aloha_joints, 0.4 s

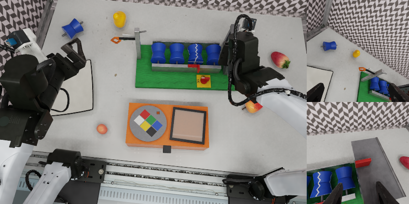R joints 26 92 59 -6 29 18, 431 -184 177, 83 -14 -54, -13 -99 4, 50. L joints -2 41 43 -22 -4 -35, 288 309 293, 94 4 -34, 22 -83 52, 92. Camera -11 50 799, 33 2 -94, 10 -99 1
[-0.028, 0.714, 0.744, -0.378, -0.073, -0.603, 1.00, 0.460, 1.601, 1.036, -0.100, 0.511, 0.307, 0.54]

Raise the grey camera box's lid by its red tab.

[-0.028, 0.714, 0.744, -0.378, -0.073, -0.603, 1.00, 0.449, 1.629, 1.061, -0.012, 0.573, 0.333, 0.55]
